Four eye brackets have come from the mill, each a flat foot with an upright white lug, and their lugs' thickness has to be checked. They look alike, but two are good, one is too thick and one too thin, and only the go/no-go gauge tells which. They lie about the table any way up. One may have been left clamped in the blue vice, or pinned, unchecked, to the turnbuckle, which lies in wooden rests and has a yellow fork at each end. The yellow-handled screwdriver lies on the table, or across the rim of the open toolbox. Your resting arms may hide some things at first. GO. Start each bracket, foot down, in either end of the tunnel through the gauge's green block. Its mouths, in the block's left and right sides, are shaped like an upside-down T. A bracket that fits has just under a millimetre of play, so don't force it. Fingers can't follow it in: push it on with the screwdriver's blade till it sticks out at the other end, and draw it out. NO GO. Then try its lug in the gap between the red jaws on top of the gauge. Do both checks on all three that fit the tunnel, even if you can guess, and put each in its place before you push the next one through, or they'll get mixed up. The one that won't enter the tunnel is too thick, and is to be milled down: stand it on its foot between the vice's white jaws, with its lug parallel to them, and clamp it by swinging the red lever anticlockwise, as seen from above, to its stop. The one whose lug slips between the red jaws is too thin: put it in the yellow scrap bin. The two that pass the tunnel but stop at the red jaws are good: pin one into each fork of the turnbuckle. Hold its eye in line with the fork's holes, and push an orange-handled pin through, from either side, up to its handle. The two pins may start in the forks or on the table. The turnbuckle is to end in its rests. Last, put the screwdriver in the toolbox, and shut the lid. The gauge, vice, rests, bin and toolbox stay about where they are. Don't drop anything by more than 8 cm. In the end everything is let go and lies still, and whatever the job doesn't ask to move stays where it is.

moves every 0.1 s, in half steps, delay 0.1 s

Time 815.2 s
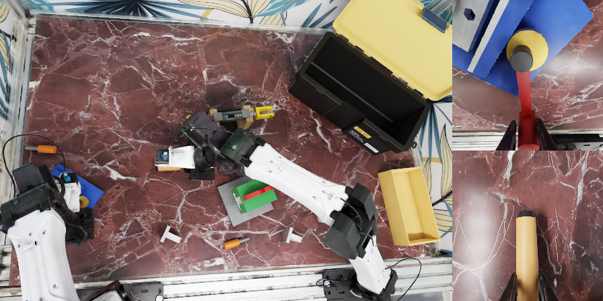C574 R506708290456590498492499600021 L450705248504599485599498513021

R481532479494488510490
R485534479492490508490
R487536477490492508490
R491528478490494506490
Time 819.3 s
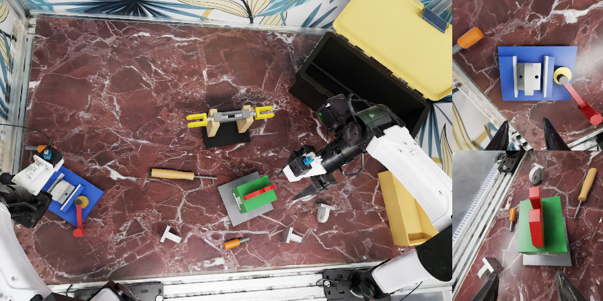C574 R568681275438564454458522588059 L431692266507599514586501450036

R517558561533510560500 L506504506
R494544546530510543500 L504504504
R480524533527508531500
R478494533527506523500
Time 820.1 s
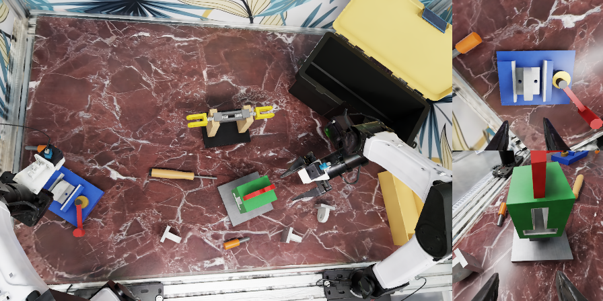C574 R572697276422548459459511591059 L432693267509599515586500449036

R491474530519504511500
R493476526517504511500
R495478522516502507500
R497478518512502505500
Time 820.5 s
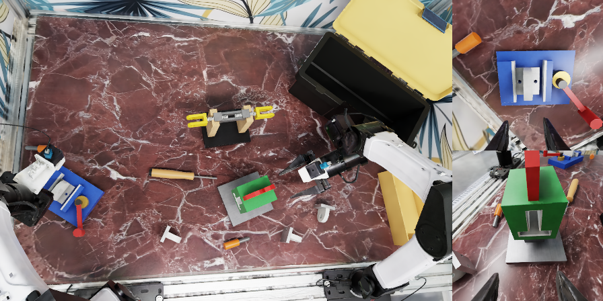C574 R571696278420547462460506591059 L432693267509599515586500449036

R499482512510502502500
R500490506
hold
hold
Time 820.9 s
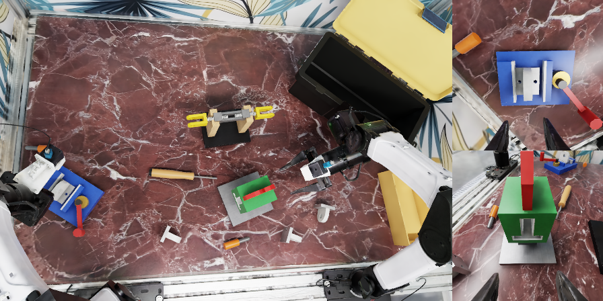C574 R571693280419547465460499592059 L432693267509599515586500449036

R502504496
R502504496
R502504496
R502504496
R502504496
R502504496
R502504496
R502504498
R500502498
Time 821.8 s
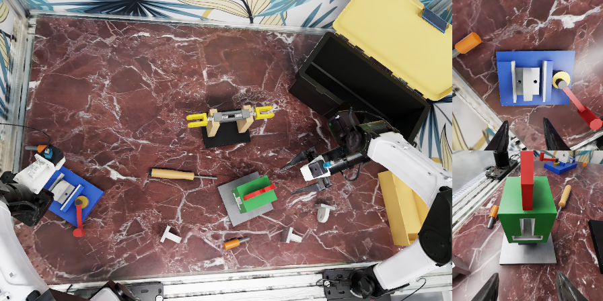C574 R571693280419547465460500592059 L432693267509599515586500449036

hold
L500514508504502504500
L499530518508504510500
L503540518508504510500
L501538518508502510500
L495530518508500508500
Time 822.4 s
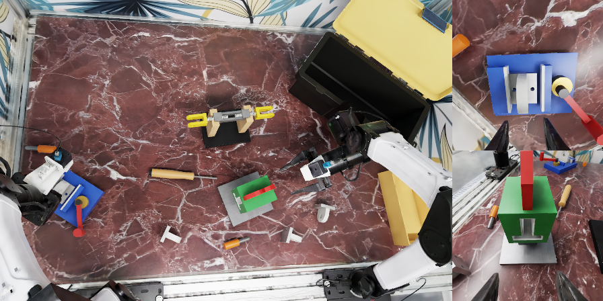C574 R571693280419547465460500592059 L434699267508599514585500447036

L493528516506500506500
L493526514504498504500
L496528510
L496518508
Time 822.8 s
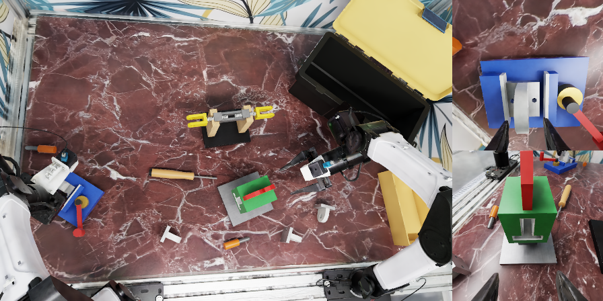C574 R571693280419547465460500592059 L435704268507599515585502447036

L494506508
L494498510
L494496508
L496498506
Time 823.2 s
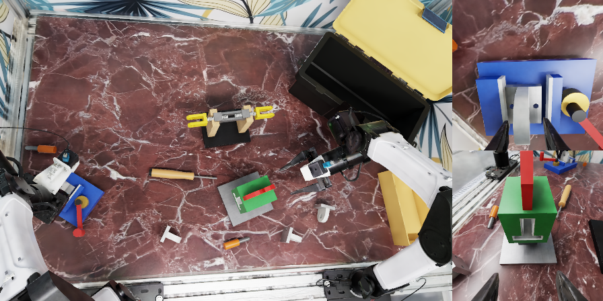C574 R571693280419547465460500592059 L435706269506599515585503448036

L496498504
L496498504
L498498502
hold
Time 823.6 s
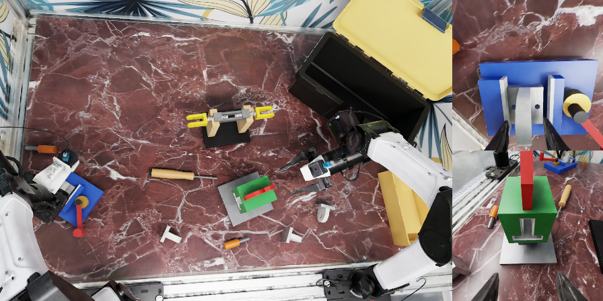C574 R571693280419547465460500592059 L434706269506599516585503448036

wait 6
L498498502500500500464
L498498502500500500464
L498498502500500500485
L498498502500502500489
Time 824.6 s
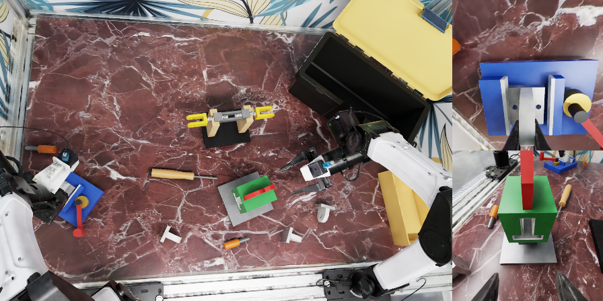C574 R571694280419547465460500592059 L434706269506599516585503448012

L498498502500502500489
L498498502500502500489
hold
hold
L506480492498500498490
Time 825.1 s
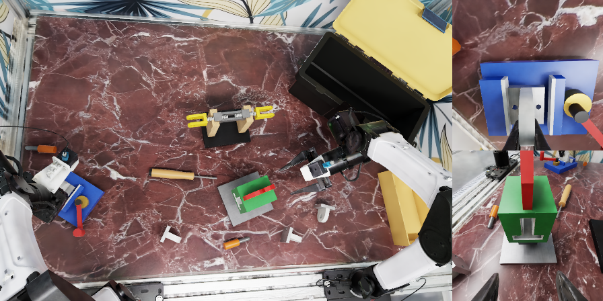C574 R571694280419547465460500592059 L434706269506599516585503448012

L511460487494500496490
L517436483494504496490
L521420481494508496490
L553412483498522498490
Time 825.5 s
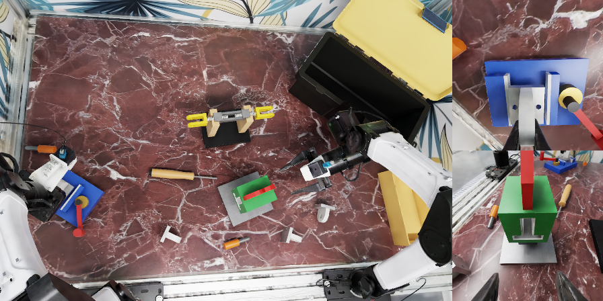C574 R571694280419547465460500592059 L434701269507599514585501447012

L583412484500534500490
L623438480500544498490
L639462477500546498490
L648494471498544496490
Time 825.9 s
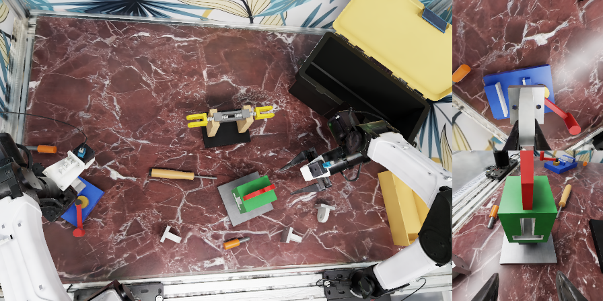C574 R571694280419547465460500592059 L446688270508599515574504433012

L652518465494540496490
L641540473496536496490
L629550484502534498490
L590566492504526498490
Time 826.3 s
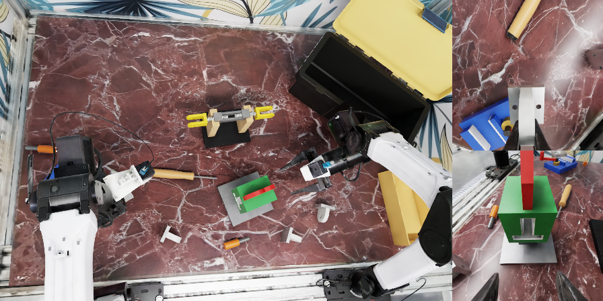C574 R571694280419547465460501592059 L472691266513599510551501414012

L560572499506518498490
L526568503506508500490
L512562503502504500490
L506552502
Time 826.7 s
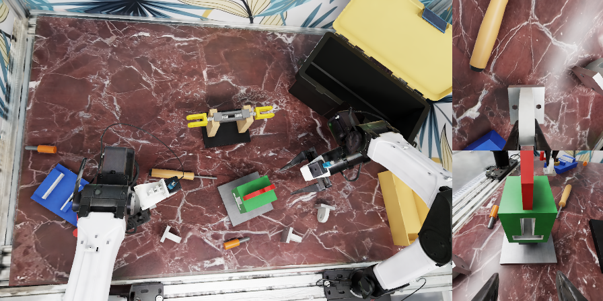C574 R571694280419547465460501592059 L482702264515599507540500408012

L502546500
L502542496502498500490
L502542494
L502530494
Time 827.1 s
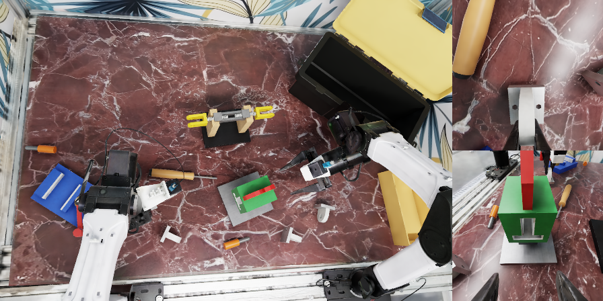C574 R571694280419547465460501592059 L482708264515599507539500408012

L502518496
L502508498
L502508496
L502508492
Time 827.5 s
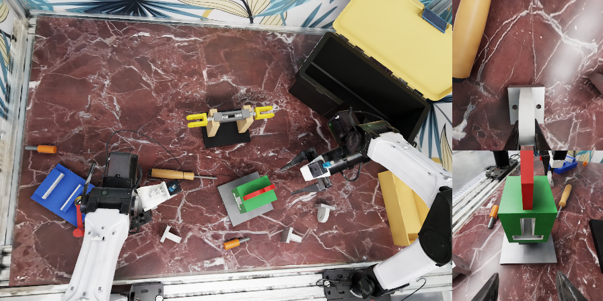C574 R571694280419547465460501592059 L482710265515599508539501408012

L502508490
L500506490
L500504494
L500502496
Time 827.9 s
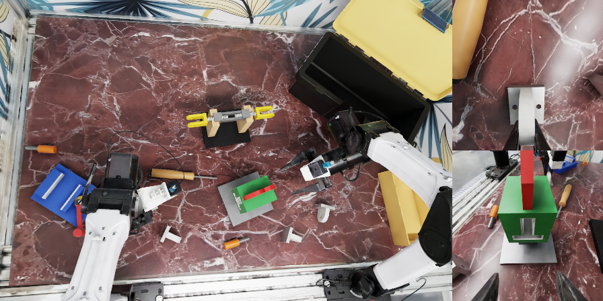C574 R571694280419547465460501592059 L482711264515599507540501408012

L500502496
L500502496
L500502496
L500502496
L500502496
L500502496
L500502496
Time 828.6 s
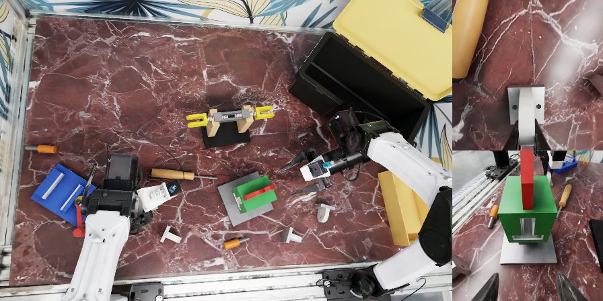C574 R571694280419547465460501592059 L482711264515599508540501408012

L502500498498502498524
L504496498500502498524
L512490501505506480519
L518482505512508463500
L518480509518508451500
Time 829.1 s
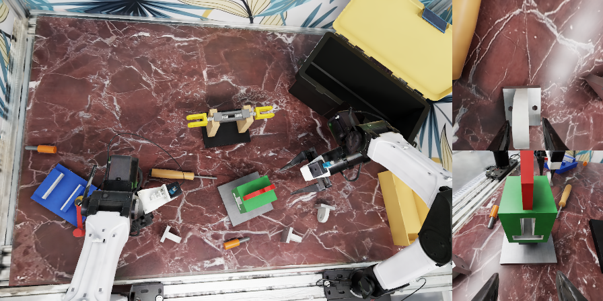C574 R571694280419547465460501592059 L483712263518598507540499408034

L515476515526510449500
L519478517530510449500
L519476519532512450500
L515480521532510450500
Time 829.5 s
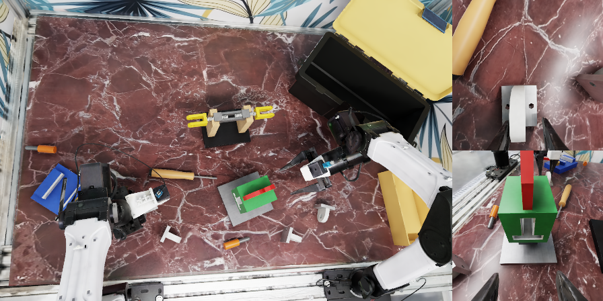C574 R571694280419547465460501592059 L483711262539591514541496409034

L513482523532508452500
L507492516526506457500
L503498512522504465500
L503492514519504477500
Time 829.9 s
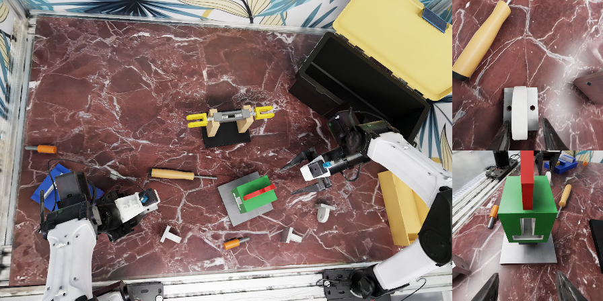C574 R571694280419547465460501592059 L482712262556580522541496409034

L505488514517506485500
L505488512512506493500
L503488512510504492500
L504490510508502494500
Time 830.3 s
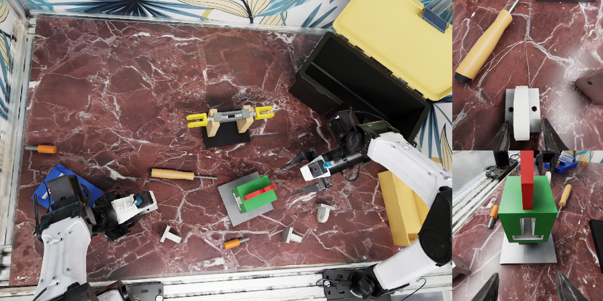C574 R571694280419547465460501592059 L482712263561575525540498408034

L504490508506502494500
L504492508504500494500
L502494506
L500494504
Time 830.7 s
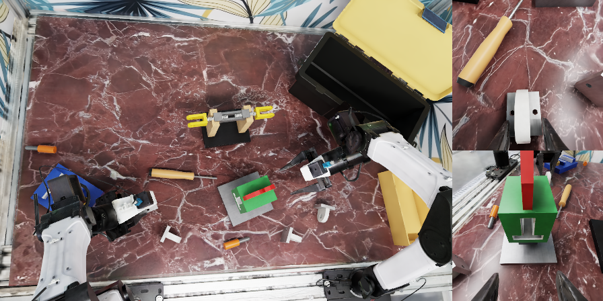C574 R571694280419547465460501592059 L483712263563573526539500408034

L498496504
L496496504
L496498504
L498498504
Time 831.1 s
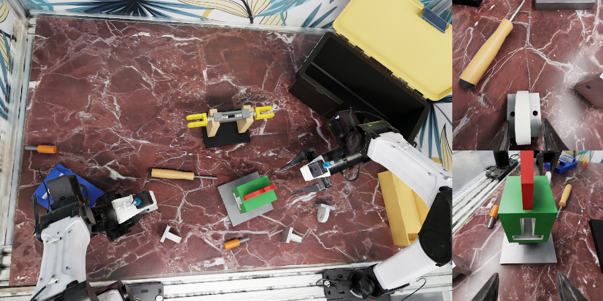C574 R571694280419547465460501592059 L483711264564572527539500408034

hold
hold
hold
L500500500500500500466
L500500500500500500466
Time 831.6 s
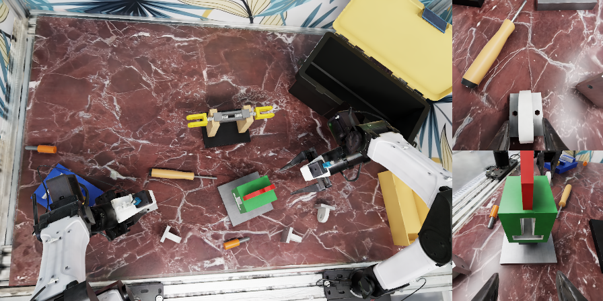C574 R571694280419547465460501592059 L483711264563572527539500408024

L500500500500500500486
L500500498500500500490
L500500498500500500490
L500500498500500500490
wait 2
L505480488494500498490
L509458478488500495490
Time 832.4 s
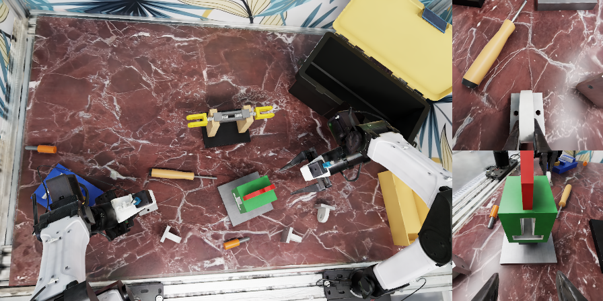C574 R571694280419547465460501592059 L483711264563572527539500408012

L510428490490496498490
L512410503494490498490
L554414501496486500490
L598428493494484498490
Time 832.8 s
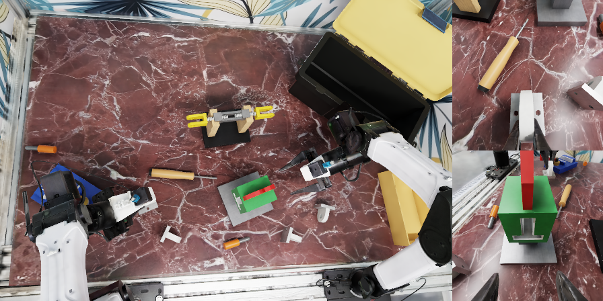C574 R571694280419547465460501592059 L484700265563573529541501409012

L641452487496484496490
L651474493496478492490
L634496506494480494490
L615498526498482496490
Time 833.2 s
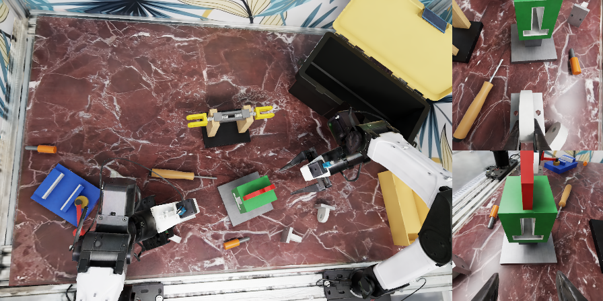C574 R571694280419547465460501592059 L509692258565572524534500406012

L584498542502484498490
L566498543504486498490
L548494546508488498490
L542482548512490497490
